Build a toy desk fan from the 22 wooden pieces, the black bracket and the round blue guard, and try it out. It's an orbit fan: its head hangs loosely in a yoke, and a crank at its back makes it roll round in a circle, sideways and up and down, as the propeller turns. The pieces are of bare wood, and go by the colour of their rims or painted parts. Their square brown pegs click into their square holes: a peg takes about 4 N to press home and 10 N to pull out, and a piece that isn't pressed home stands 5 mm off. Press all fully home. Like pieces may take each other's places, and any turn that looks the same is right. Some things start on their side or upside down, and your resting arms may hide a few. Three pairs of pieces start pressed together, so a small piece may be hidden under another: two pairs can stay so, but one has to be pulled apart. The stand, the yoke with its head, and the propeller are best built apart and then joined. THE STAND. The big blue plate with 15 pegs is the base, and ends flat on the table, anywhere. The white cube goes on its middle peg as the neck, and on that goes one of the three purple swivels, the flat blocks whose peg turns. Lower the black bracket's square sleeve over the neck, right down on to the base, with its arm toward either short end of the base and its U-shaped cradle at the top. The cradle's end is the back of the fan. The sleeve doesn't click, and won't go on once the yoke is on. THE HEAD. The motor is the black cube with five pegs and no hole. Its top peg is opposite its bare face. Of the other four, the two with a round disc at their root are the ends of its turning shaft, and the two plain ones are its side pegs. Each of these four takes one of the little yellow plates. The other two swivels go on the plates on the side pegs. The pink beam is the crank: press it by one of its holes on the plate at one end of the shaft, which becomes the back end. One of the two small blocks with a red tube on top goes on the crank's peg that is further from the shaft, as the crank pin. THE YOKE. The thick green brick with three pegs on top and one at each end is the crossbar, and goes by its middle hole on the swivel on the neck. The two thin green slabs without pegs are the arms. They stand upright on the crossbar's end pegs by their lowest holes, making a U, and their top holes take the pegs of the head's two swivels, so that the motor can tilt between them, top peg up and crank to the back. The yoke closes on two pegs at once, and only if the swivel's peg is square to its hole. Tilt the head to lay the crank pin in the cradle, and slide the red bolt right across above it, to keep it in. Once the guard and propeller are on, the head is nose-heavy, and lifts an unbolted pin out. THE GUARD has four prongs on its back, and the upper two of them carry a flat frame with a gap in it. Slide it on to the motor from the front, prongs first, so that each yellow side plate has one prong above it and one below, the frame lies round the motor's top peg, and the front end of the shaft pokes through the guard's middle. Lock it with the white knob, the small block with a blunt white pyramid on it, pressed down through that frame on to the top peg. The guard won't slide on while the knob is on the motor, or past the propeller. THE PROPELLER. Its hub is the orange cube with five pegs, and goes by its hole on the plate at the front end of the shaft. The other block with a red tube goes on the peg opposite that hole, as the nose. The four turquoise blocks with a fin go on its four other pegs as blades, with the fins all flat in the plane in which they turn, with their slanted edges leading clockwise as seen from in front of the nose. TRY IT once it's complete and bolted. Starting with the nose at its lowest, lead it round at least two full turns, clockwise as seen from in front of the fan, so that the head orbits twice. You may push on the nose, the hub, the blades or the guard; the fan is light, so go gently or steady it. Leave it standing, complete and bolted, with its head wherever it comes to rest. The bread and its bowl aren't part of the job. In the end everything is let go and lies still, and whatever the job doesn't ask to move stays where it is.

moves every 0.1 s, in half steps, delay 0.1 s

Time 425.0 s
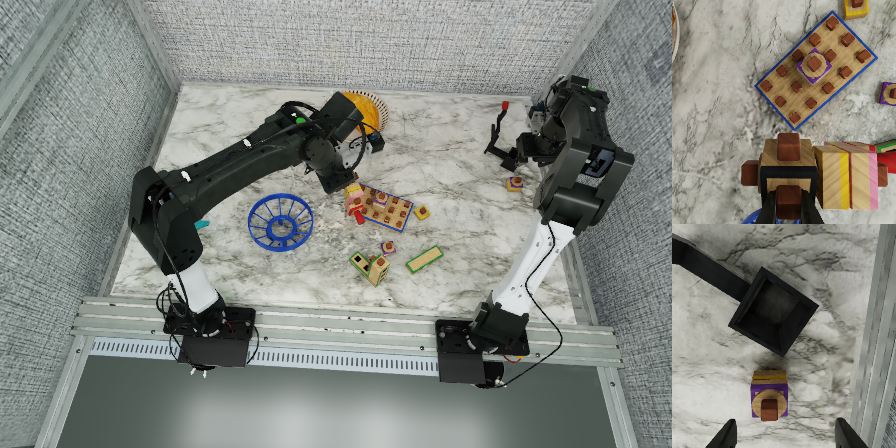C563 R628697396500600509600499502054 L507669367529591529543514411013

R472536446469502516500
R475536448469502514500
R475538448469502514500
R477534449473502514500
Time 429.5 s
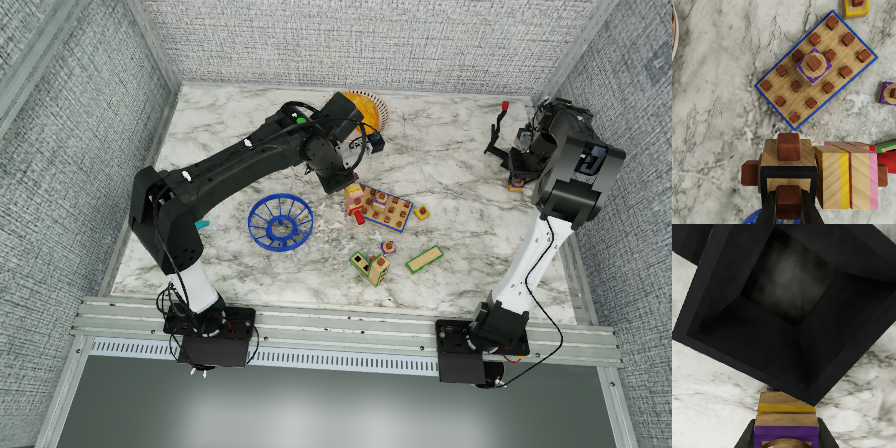C563 R626712392495600499600505499030 L507669367529591529543514411013

R441400518511516519490
R395370527516528533490
R360350535523534543490
R327346527517538553490
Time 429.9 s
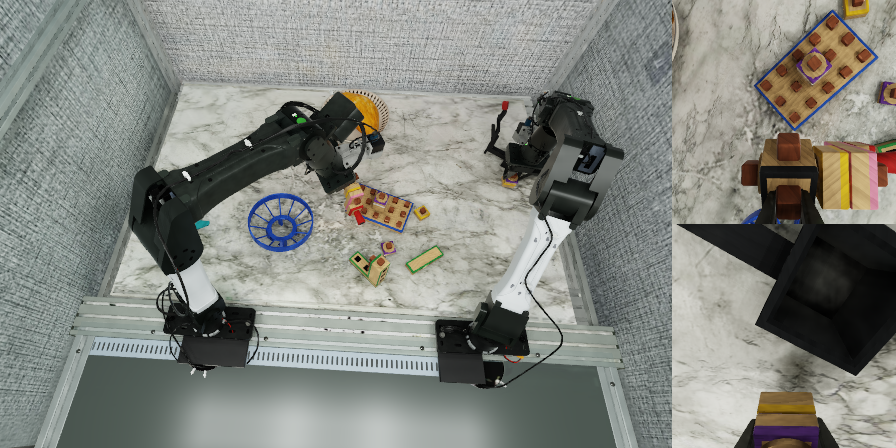C563 R617706394484599501598516490030 L507669367529591529543514411013

R315350520512542561490
R312364506500542566490
R309378492488542571490
R306386478475538572490
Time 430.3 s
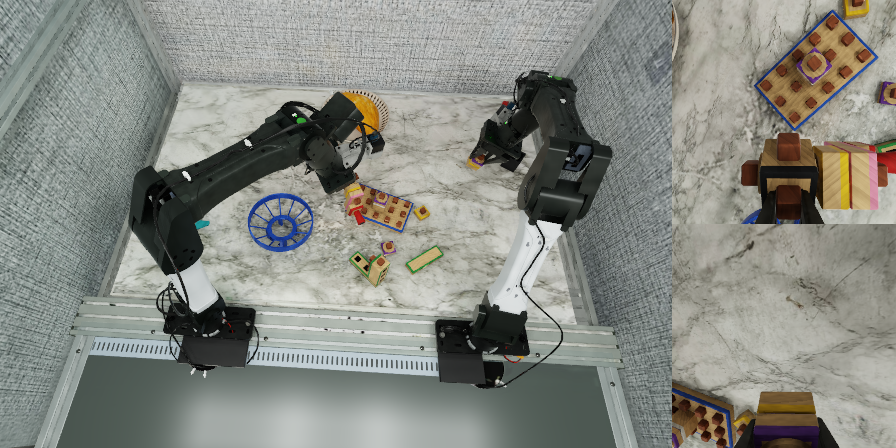C563 R590691397458590508587543474030 L507669367529591529543514411013

R306386472467536572490
R305386458452534571490
R308388450442532570490
R312394436426528565490
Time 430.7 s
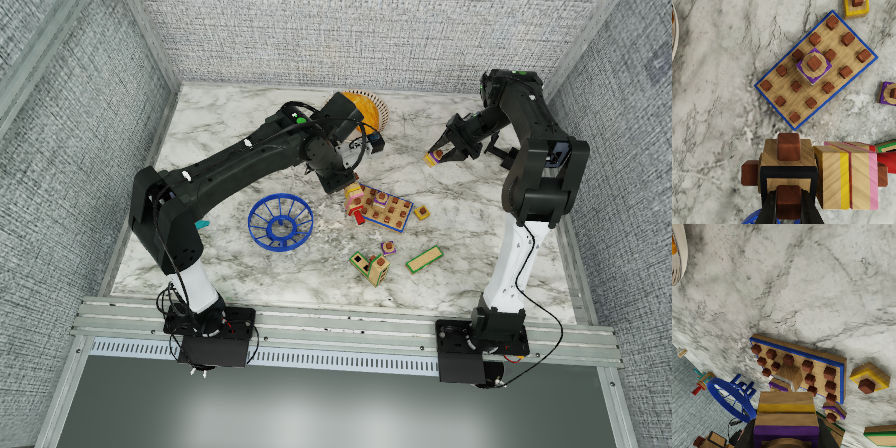C563 R557683391428570497560560447030 L507669367529591529543514411013

R317402427414526562490
R332420410401524546490
R347442397390520535490
R391466419415516521490
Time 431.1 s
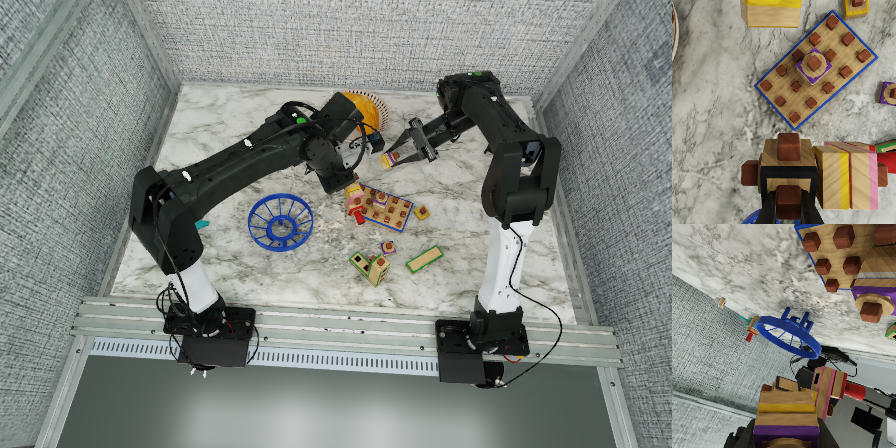C563 R532675381414548482543547423030 L507669367529591529543514411013

R431478450447512513490
R467476482475510510490
R488470501493508508490 L504498502
R494468500500504506490 L508496503
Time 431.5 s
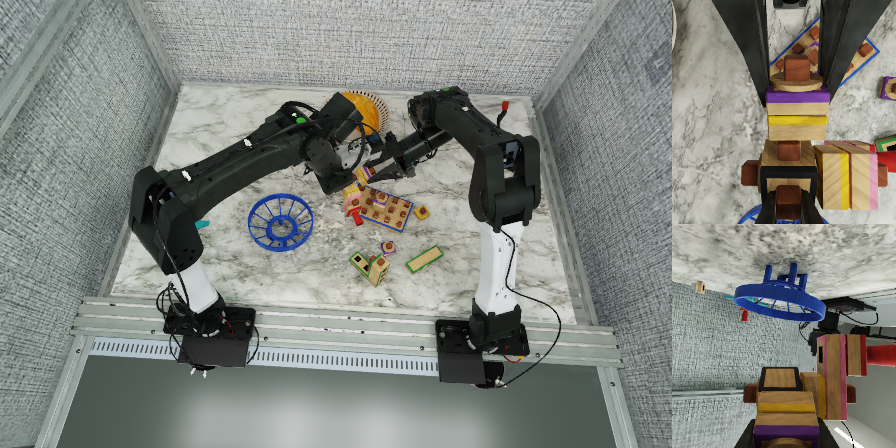C563 R520676373411537473537523410030 L506670366527592528544514411013

R496468498502504506490 L508496501
R496468498502502506490 L508496501
R498468496504502506490 L508496501
R498468498504500506490 L508496501
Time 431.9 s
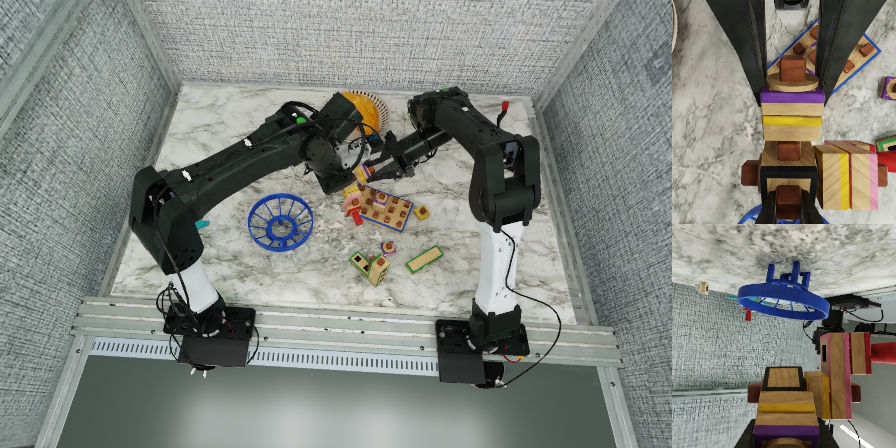C563 R520676373411537473536521409030 L506670366527592528544515411013

R498468498504500506490 L508496501
R498472496504500506490 L506496502
R500478498 L504496500
R500486498
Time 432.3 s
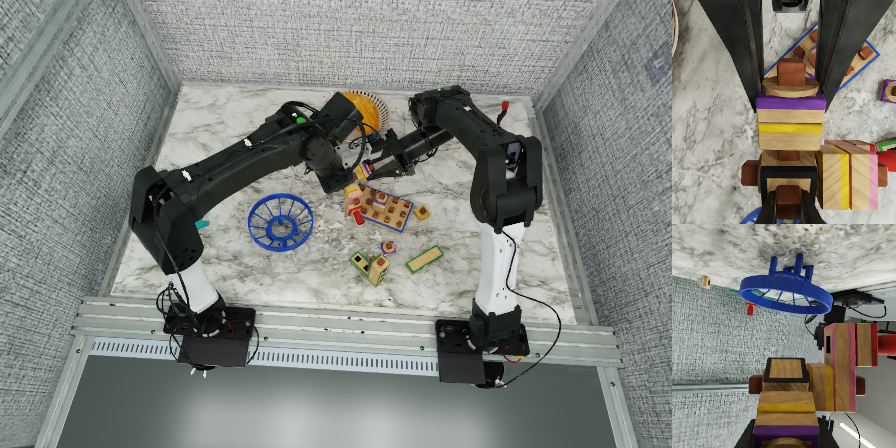C563 R520673373410535474535523409030 L507670367529591529544514411013

R500496498
hold
hold
hold
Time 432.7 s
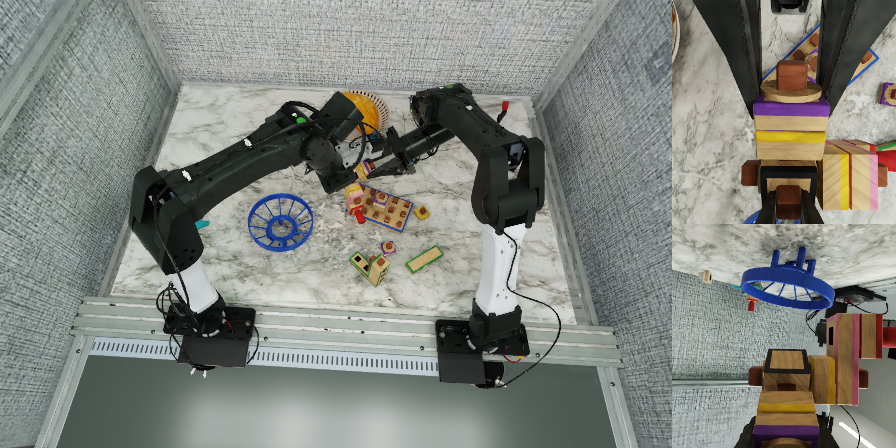C563 R520672373410534474535524409030 L507669367529591529544514411013

R506502504
R510502505500500496490
R515504509
R512510507498500494490
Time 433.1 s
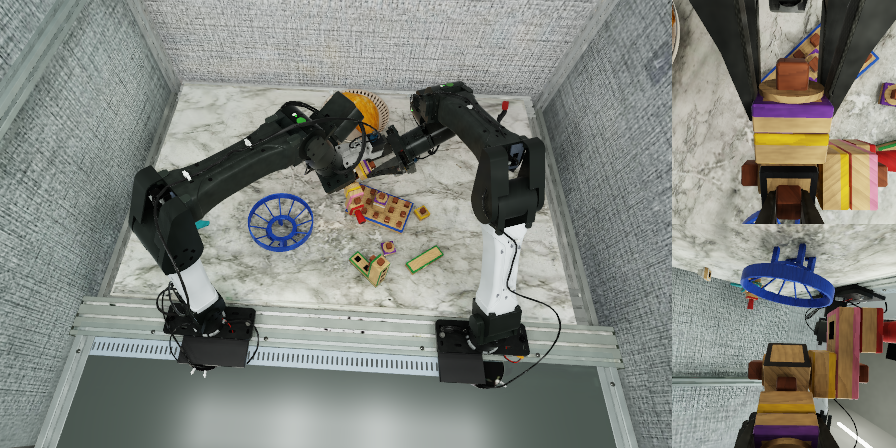C563 R520670372410534474535525410030 L507669367529591529544514411013

R512516505496500494490
R510522505496500494490
R506528504496500494490
R500530504496500494490
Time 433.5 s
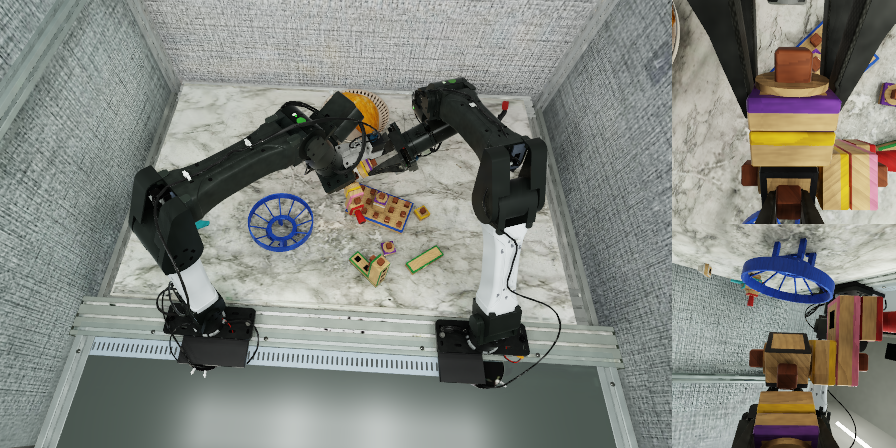C563 R520669372410534474535526410030 L507669367529591529544514411013

R500530504496500494490
R498530504496500494490
R500530504496500494490
R502530504496500494490
R502530504496502494490
R502530504496502494490
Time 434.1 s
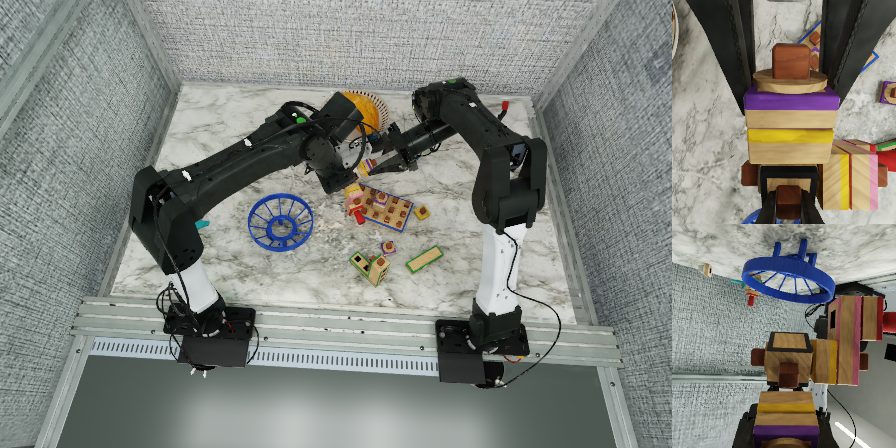C563 R520669373410534474535526410030 L507670367529591529544514411013

R502530504494500494490
R502522504496500494490
R502518504
R502514502
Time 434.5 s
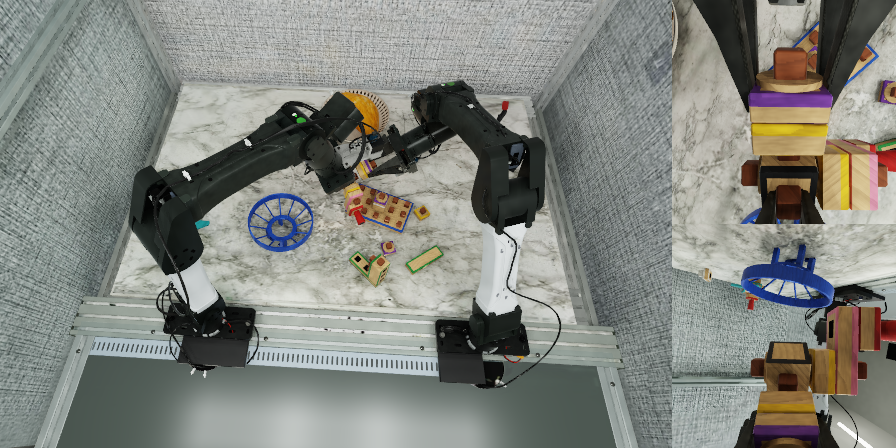C563 R520671373410535474535524410030 L507670367529591529544514411013

R502506502
hold
hold
hold
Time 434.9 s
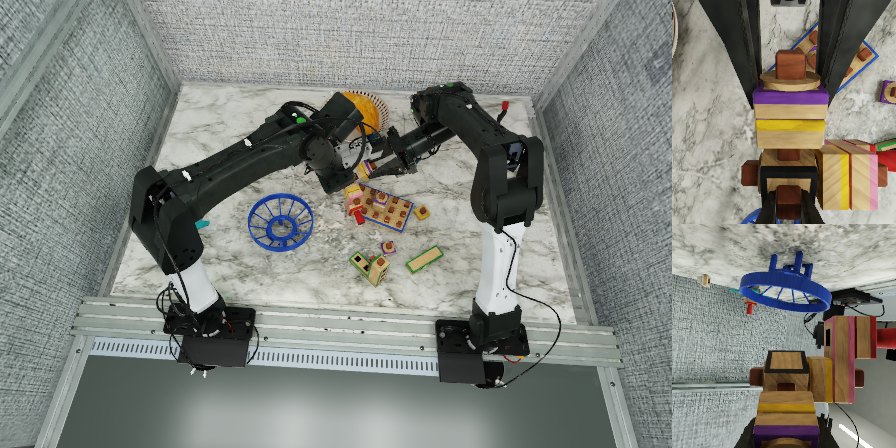C563 R520673373410536474536523409030 L507670367529591529544514411013

hold
hold
hold
hold
hold
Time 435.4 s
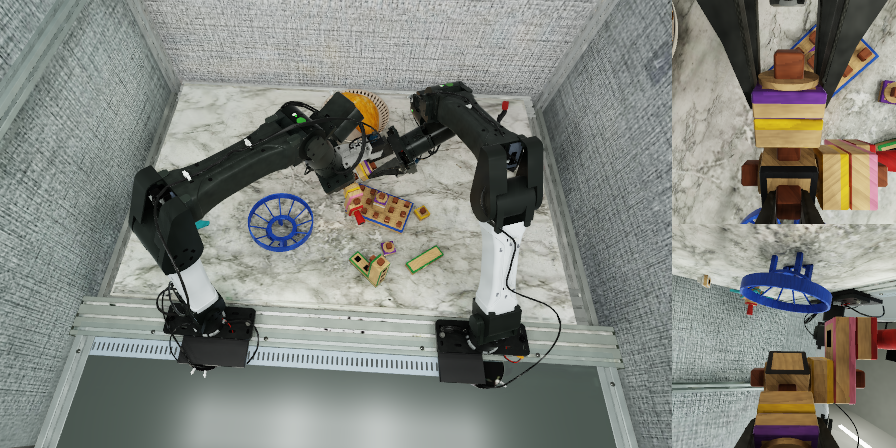C563 R520672373410536474536523410030 L507670367529591529544514411013

R498502498
R494502496
R494504496
R494504496
R494504496
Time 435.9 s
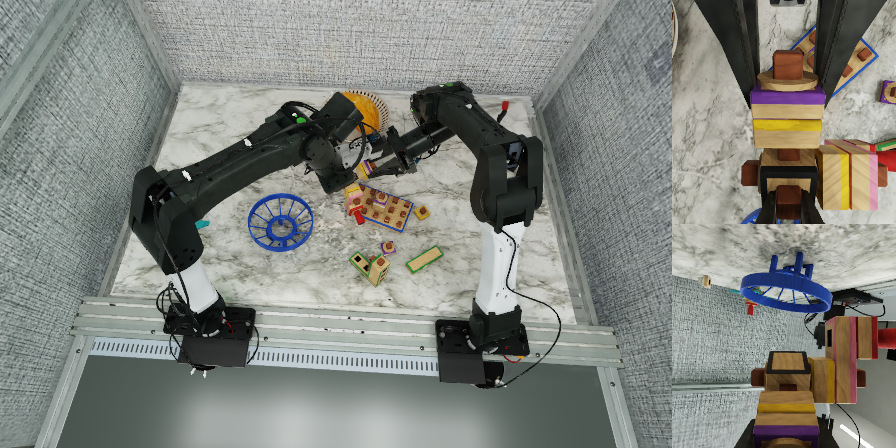C563 R520672373410536474536523409030 L507670367529591529544514411013

R494504494
R494504494
R492506493
R494502494
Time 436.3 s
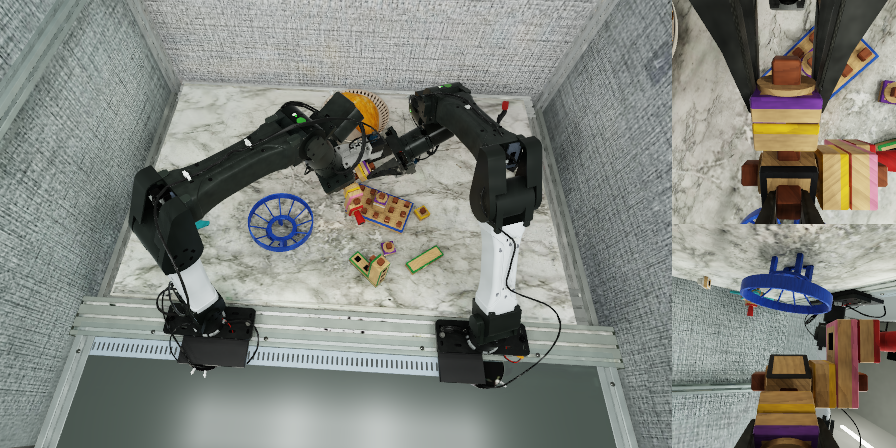C563 R520673373411536473536522409030 L507670367528592528544514411013

R496498496
R496496496 L502498502
R498496496 L504498502
R498496496 L504498502
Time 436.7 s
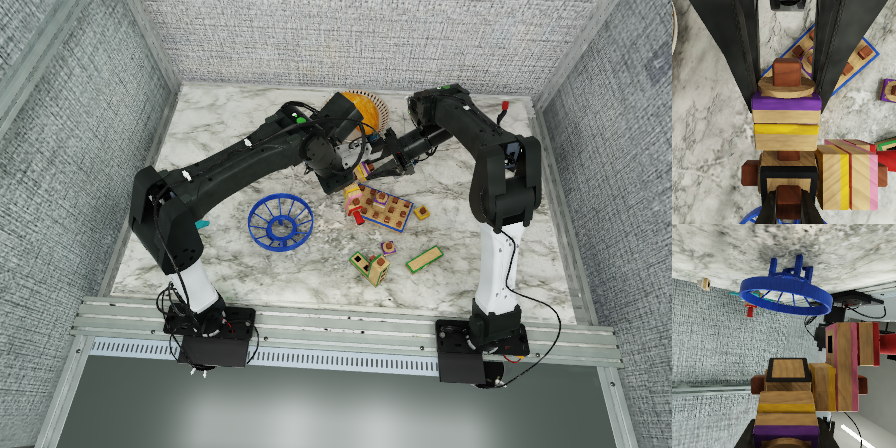C563 R519674373411536474536522409030 L506670366528592528544514411013

R498494496 L504498502
R498492496 L504498504
R498492496 L504498504
R498492496 L504498504
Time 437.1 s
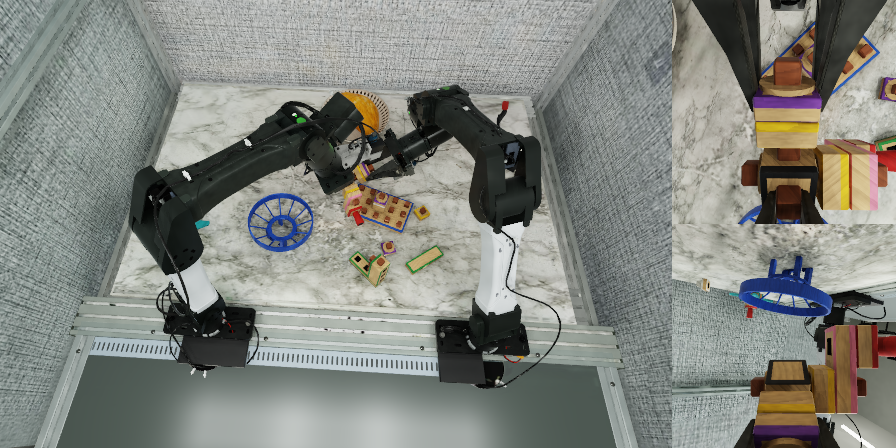C563 R519674373411536474536522409031 L506670366528592528544514411013

R498492496 L504498504
R498492496 L504498504
R498492498 L504498502
R498492498 L504498502
